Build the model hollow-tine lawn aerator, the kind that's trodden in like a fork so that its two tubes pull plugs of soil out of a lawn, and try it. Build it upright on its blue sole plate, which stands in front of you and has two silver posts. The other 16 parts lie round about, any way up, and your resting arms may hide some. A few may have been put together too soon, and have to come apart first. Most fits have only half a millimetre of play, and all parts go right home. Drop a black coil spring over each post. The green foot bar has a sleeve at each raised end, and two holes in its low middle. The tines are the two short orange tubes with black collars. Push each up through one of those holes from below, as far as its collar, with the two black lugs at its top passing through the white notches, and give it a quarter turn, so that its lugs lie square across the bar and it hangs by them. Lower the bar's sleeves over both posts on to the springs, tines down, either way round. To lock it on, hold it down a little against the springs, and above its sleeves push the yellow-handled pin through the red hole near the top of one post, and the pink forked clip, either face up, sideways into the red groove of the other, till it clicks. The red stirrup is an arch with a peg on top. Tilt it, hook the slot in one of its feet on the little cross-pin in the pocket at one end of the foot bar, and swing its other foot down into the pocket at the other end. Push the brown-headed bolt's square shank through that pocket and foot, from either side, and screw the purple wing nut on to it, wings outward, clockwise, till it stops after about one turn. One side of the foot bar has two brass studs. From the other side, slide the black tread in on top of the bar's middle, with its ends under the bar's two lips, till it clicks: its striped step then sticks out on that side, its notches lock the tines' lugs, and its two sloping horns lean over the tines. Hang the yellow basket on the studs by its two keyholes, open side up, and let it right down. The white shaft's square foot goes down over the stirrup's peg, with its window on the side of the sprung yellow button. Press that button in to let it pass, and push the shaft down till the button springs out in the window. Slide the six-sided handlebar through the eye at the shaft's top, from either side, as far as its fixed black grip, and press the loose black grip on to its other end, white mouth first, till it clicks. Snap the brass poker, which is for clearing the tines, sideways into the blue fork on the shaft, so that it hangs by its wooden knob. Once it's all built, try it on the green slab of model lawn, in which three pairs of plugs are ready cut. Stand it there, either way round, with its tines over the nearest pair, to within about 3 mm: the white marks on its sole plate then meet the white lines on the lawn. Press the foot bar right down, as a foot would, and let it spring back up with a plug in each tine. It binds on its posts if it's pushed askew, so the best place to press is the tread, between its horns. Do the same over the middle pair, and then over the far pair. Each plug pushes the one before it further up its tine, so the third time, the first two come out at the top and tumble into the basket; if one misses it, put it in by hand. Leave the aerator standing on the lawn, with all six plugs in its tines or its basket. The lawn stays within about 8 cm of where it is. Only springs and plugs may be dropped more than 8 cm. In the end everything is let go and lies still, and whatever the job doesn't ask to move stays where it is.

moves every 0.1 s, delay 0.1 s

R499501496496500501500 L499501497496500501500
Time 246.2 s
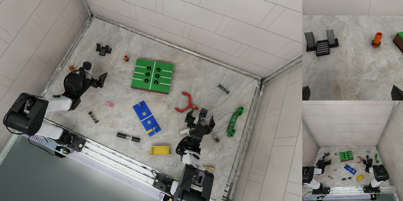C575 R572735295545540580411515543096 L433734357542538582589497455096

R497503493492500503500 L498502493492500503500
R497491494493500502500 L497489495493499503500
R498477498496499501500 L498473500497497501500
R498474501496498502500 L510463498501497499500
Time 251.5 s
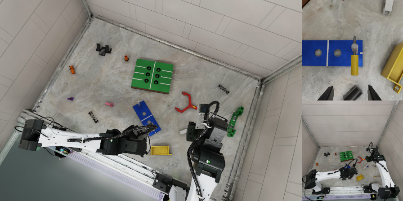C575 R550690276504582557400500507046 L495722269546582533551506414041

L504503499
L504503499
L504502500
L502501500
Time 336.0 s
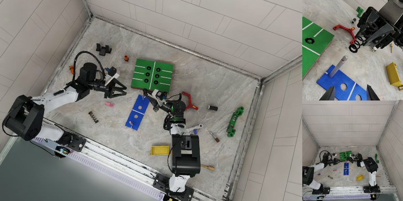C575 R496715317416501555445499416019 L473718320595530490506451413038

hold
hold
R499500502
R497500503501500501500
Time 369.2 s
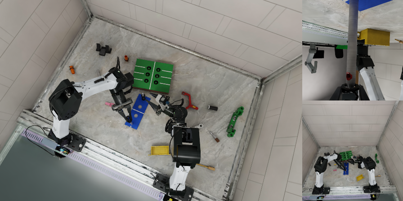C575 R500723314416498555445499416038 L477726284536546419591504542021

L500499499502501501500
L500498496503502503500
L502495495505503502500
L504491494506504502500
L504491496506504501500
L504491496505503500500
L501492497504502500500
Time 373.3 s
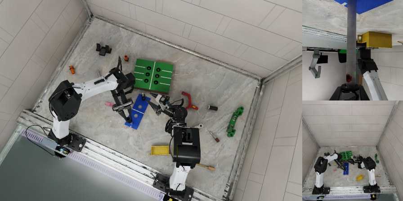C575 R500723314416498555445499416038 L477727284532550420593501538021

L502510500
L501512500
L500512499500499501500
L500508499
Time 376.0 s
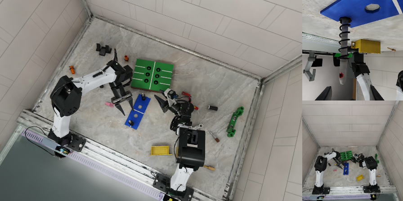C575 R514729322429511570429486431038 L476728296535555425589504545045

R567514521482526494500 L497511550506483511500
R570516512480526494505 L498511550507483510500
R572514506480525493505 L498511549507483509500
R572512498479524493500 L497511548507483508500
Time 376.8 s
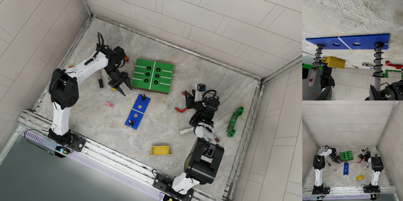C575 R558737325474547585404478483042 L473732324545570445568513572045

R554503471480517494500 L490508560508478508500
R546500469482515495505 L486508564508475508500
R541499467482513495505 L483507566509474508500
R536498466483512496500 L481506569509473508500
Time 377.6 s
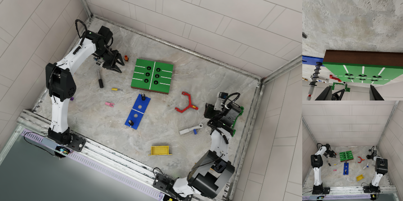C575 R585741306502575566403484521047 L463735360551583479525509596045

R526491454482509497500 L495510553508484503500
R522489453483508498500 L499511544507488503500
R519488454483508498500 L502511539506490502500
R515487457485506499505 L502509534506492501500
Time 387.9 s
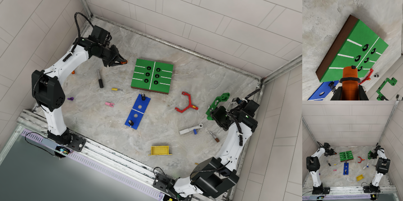C575 R578724293476590537434457561027 L470722361564577505571439534019

R421441524503513535490 L539431456564550485490
R421440519501512537490 L535432453565549484490
R421437512497511538490 L530434449567548482490
R420436507495509538490 L527434447568547481490
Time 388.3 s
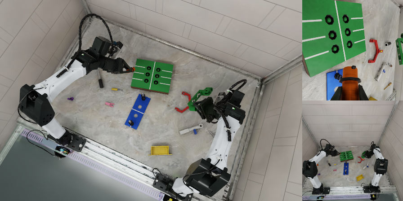C575 R554713301452578540459440568027 L479710343574567506564432465019

R421433501491508539490 L522437443569545479490
R421431496489506539490 L519437441570544478490
R425431490486504537490 L513443441565539477490
R429432486485502535490 L508447443561536477490
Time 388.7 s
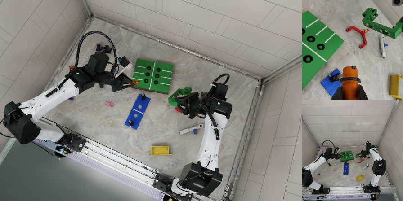C575 R529700302430562535485439578027 L484701322584554502527461412019

R439438484487500530490 L504455453550528479490
R448443483489499526490 L502461462541521481490
R463453485494498519490 L508465475529513483490
R474460488498498513490 L513468484520508486490
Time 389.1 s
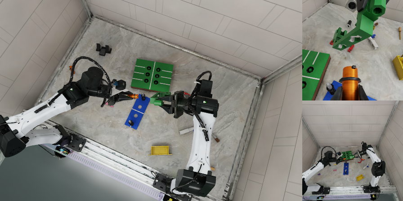C575 R511688299416547526499451587027 L484696306590544495496497400019

R486469492501498509490 L518469491514505488490
R492474494503499506490 L519470496511503489490
R495477495504499505490 L515472500509502490490
R496479495505499504490 L512473504509501491490
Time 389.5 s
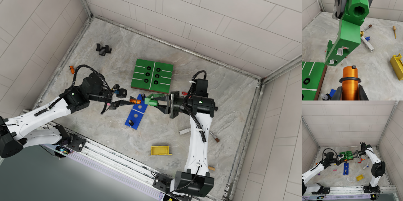C575 R507684297413543523502455589027 L487695300591541492489504401019

R496479495505499504490 L509470506509500490490
R497480495506499503490 L509468506509500490490
R497481496505499503490 L508469505508500490490
R498486497504499502490 L508469505508500490490
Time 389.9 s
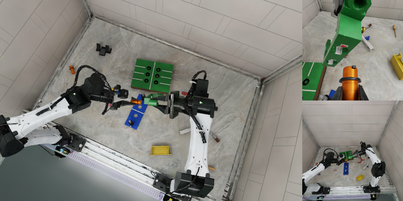C575 R506682297412541523502454589027 L487695300591541492489505401019

R499493499 L507473504507500491490
L505481503505500493490
R501503500 L502488501503500496490
R501503501 L500493500
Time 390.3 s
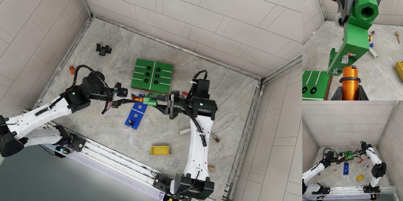C575 R505678296411538524503452588027 L489689302593535494489511401019

R501503501 L499495499
R501503501 L499497499
R501503501 L499498499
R501503501
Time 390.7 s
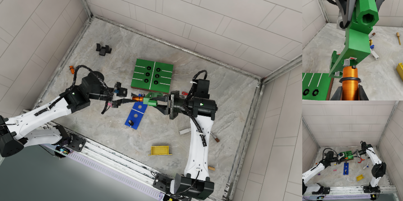C575 R505678296411538524502451587027 L490688302594534494489512401019

R501503501
R501503501
R500503501
R500503501
R500503501 L502500500500501500490
R501503501 L505498500501501499490
R501503501 L506499500
R501503501 L508502501
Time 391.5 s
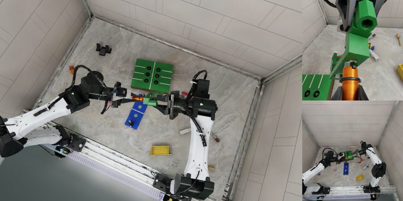C575 R505678296411538524502451587027 L490687302594533494489514402019

R500502501 L506504502
R500502501 L505506503
R500503501 L504508503
R501502501 L504509503
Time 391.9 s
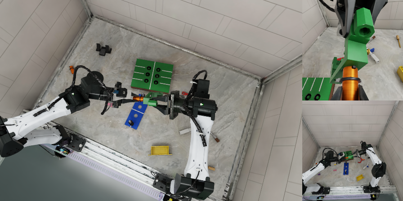C575 R505678296411538524502451587027 L491685301595532494489515402019

R501502501 L504509503
R500502501 L504509503
L503508502
L502504501
hold
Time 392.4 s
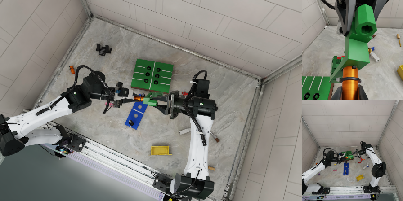C575 R506679296411539524502451587027 L492687302594533494489514402019

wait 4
L500501501500501499490
L499501503
L498503503499501499490
R499499499 L497506503
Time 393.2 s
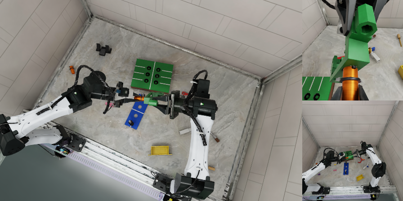C575 R506679297411539524502452587027 L492687302594533494489514402019

R499499499 L497506502
R499498498 L497505501
R499499498 L497505501
R499499498 L497505501
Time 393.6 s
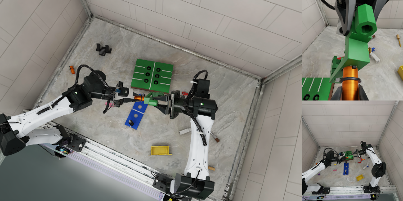C575 R506679297411539524502451587027 L492687302594532493488514402019

R499499499 L497505501
R499499499 L497505501
R499499499 L497505501
L497505501
L498504500
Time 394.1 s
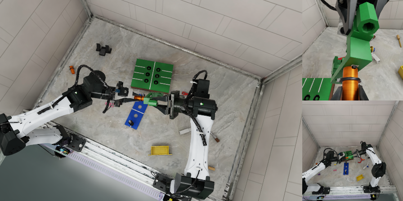C575 R506679296411539524503452588027 L492688303595531493488514402019

L499503500
L499503500
L499503500
L499503500
L499503500
L499502500
L499502500
L499502500
L499502500
hold
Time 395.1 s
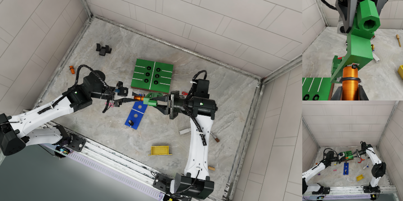C575 R505679296411539524502452588027 L491688303595531492488514402019

hold
hold
hold
hold
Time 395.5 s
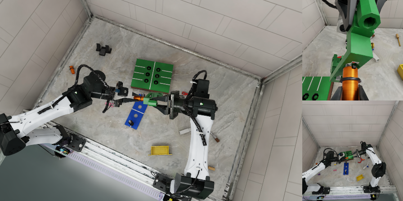C575 R505679296411539524502452588027 L491689303594532492488513402019

hold
L502498498499500500490
L504498496
L504498496
L504497497
L503497498
L503497498
L503497498
L503497498
L503497498
L502496498
L502496499
L501496500
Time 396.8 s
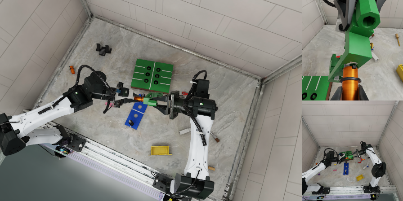C575 R505679296411539524502452588027 L492689302594533492488512401019

L501496500
L501496500
L501496500
L496495502502500500490
L492494503
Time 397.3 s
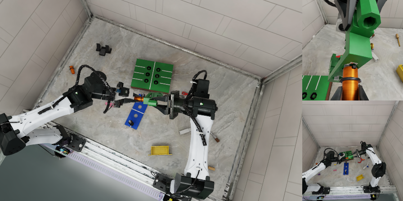C575 R505679296411539524502452587027 L492689302594533493488511401019

L493495503
L494496501
L494496501
L494495501
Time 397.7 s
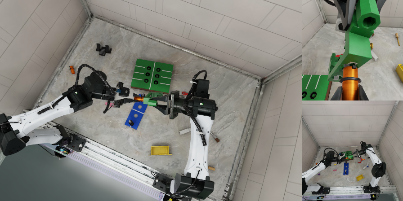C575 R505679296411539524502452587027 L492689302594534492488511401019

L494495501
L495495500
L497496498
L498499498
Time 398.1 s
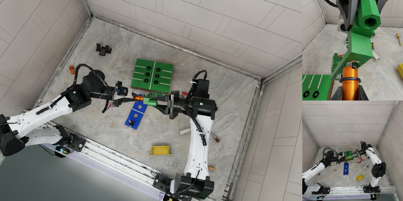C575 R505679296411539524502452587027 L490688303594533493488513402019

hold
L499503500
L500502500
L500502500
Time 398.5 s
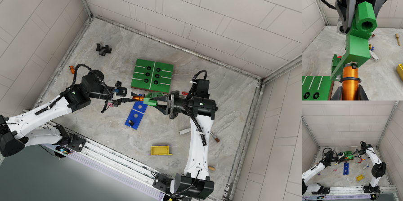C575 R505679296411539524502452587027 L490687302594533493488513402019

L500502500
L500502500
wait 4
L502502499
L504503499499500499490
L506504498
L508504498
L507504499
L507504500
L506504500
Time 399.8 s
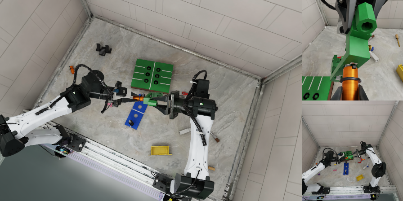C575 R505679296411539524502452587027 L490687302594532493488513402019

L506505500
L506505500
L506505500
L505505500
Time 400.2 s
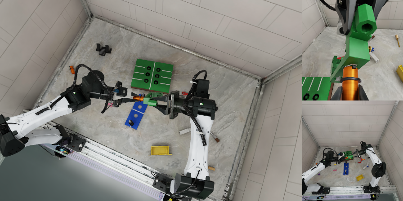C575 R505679296411539524502452587027 L491687302595532492488513402019

L502504501
hold
hold
hold
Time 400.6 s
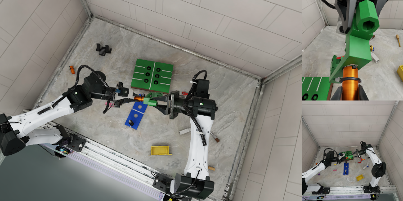C575 R506679296411539524502452587027 L492688302595532493488513402019

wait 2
L502501500499500501490
L503500500
L505499500
L506497500
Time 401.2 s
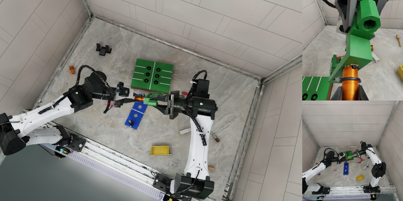C575 R506679296411539524502452588027 L492689302594532493488512401019

R499498500 L507495499
R499497499 L508494499
R498496499 L509493498
R497497499 L510492497500502499490
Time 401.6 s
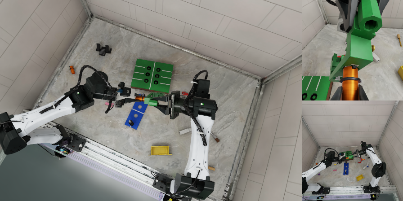C575 R507680296412541524502452588027 L493690303594533494489512401019

R496496499 L508492497
R495496499 L507492496
R494496498 L506492496
R494496498 L506492496
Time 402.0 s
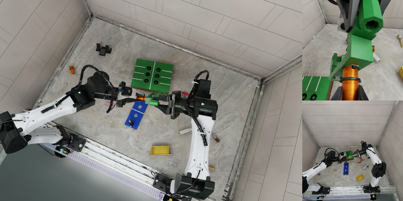C575 R507680297412541525503452588027 L494690303594533494489511401019

R495496498 L506491496
R495496498 L506491496
R495496498 L505492496
R495496498 L505492496501502498490
R495496498 L505492496501502498490
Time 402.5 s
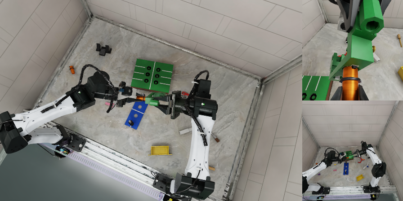C575 R507680297412541525503452588027 L494690303594534493489510401019

R495496498 L505492496501502498490
R495496499 L505492496501502498490
R495496498 L505492496501502498490
R495496498 L505492496502502498490
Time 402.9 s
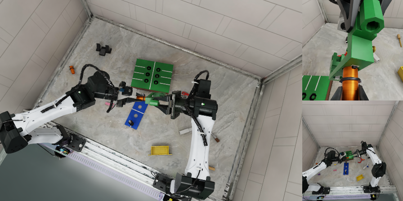C575 R507680297412541525503452588027 L494690303594534493489510401019

R495496499 L501493497502502498490
R495496498 L497493498502502498490
R495496498 L493495499502502498490
R502498500 L488500502
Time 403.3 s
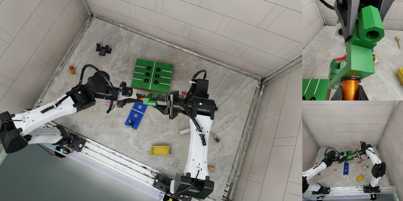C575 R505679296411540523501452588027 L495688302594533492488511401019

R503499501 L485500503
R503499501 L482501502501500500490
R504501501 L484503502
R505503501500502498490 L486506502
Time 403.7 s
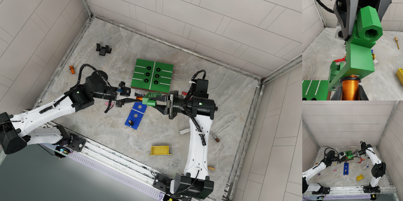C575 R504678296410537523502451587027 L494687302595531491487512402019

R506505502500502497490 L488507503
R506505502500502496490 L489508503
R505505501500502496490 L489508503
R504505501500501496490 L489508503
R504505501500502497490 L489508503
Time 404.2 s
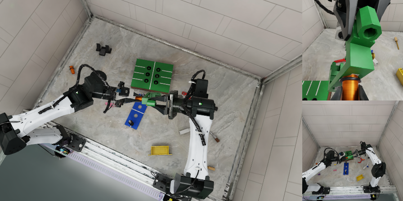C575 R504678296409536522502451587027 L493687301595530491487512402019

R505504501500502497490 L491507503500498502490
R507503501500502497490 L493506503500498503490
R508501501500503497490 L495504503
R508501501500503497490 L495504503
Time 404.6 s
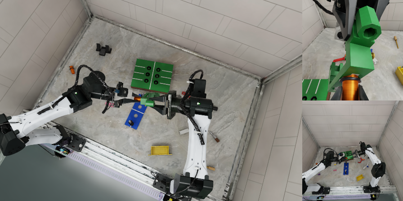C575 R503678296409536521501451587027 L492688301595530491487512402019

R508501501500503497490 L495504503
R509501501500503497490 L495504503
R509501501500503497490 L495504503
R508501501500503497490 L495504503
R509501501500503497490 L495504503
R509501501500503497490 L495504503
R509501501500503497490 L495504503
R509501501500503497490 L495504503
R508501501500503497490 L493504502499498503490
R509501501500503497490 L491504502499497503490
R509501501500503497490 L489504502498497504490
R509501501500503497490 L488504502498496504490
R510502502500503496490 L488503502498496504490
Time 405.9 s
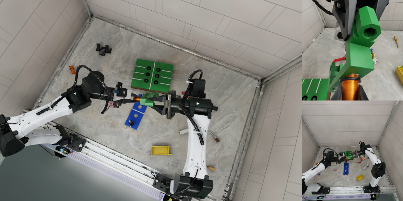C575 R502678296409535521501451587027 L491687301595530491487513402019

R512502502500504496490 L488502502499496503490
R513503502500504496490 L489502502499497503490
R514503503500505495490 L491503503499497503490
R515504503499505495490 L492504503498497503490
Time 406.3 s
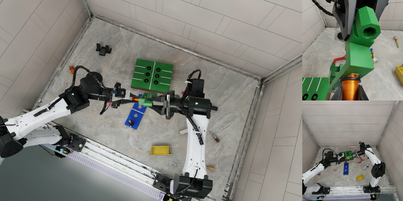C575 R501678295408534520500451587027 L490687301595531492488513402019

R515504503499505495490 L492504503498497503490
R515504503500505495490 L492504503498497503490
R515504503499505495490 L492504504498497503490
R515504503499505495490 L492504503498497503490
R515505503499505495490 L492504503498497503490
R515505503499505495490 L492504503498497503490
R515505503499505495490 L492504504498497503490
R515505503499505495490 L492504504498497503490
R515505503499505495490 L492505503498497503490
R515505503499505495490 L492504503498497503490
R515505503499505495490 L491505502498497504490
R515505503499505495490 L490505501498497505490
R516505503499505495490 L488504500498497505490
R516505503499505494490 L488503499498496505490
R517505504499505494490 L488502499498496505490
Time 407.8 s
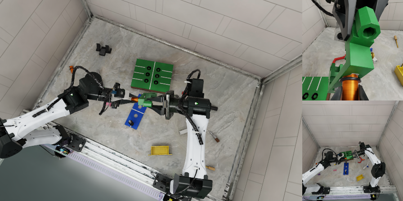C575 R500677295408534519500451587027 L489686300595531493488513402019

R518506504499506494490 L488501499498497504490
R519506505499506493490 L489501500498497504490
R520507505499506493490 L490502500498497504490
R520507505499507493490 L491502501498497504490
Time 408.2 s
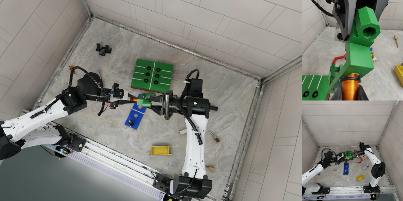C575 R499677295407533518500451587027 L488685300595531494489513401019

R521507505499507493490 L492502501498497504490
R521508505499507493490 L492502501499497503490
R521507505499507493490 L492501501499497503490
R521507505499507493490 L492501501499497503490
R521508505499507493490 L492502501498497504490
R521508505499507493490 L492503501498498504490
R521508505499507493490 L492503501498497504490
R521508505499507493490 L492502501499497503490
R521508505499507493490 L492501501499497503490
R521508505499507493490 L492502501499498503490
R521508505499507492490 L492503501498498504490
R521508505499507492490 L493502503499498503490
R521508505499507493490 L494502504499498502490
R521507505499507493490 L495503505
R521508505499507493490 L496505506499499501490
R521508505499507493490 L496508507499498502490
R521508505499507493490 L496510508498498502490
R521508505499507493490 L496510507498498503490
R521508505499507493490 L496510507498498503490
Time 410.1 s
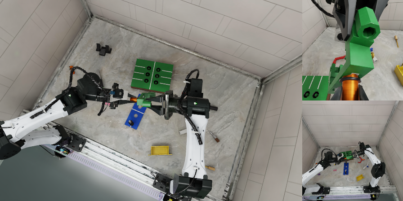C575 R499677295407533518500450587027 L488685300595531494489514402019

R520507505499507493490 L496510507498498503490
R521507505499507493490 L496510507498498503490
R521507505499507493490 L496510507498498503490
R520507504499507493490 L496510507498498503490
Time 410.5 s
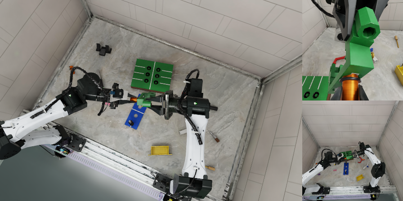C575 R499677295407533518500450587027 L488685300595531494489514402019

R520507504499507493490 L496510507498498503490
R520507504499507493490 L496509507498498504490
R520508505499506493490 L496510507498498504490
R520508505498506493490 L496510507497498504490
